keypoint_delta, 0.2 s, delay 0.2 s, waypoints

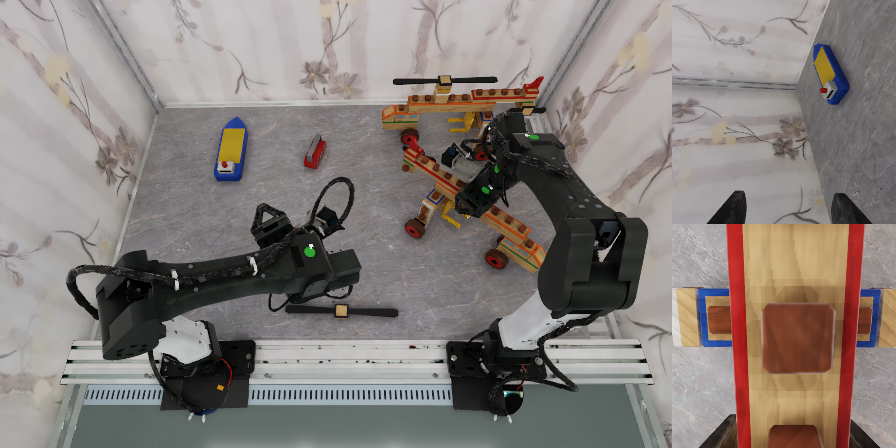R 282 761 456, -19 96 18, 67 0 75, 57. L -147 648 357, -43 25 87, 22 96 -17, 49. Camera 879, -2 88 47, 100 2 0

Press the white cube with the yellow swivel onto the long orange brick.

R500500501539500540463500455 L499500500500494502502503499
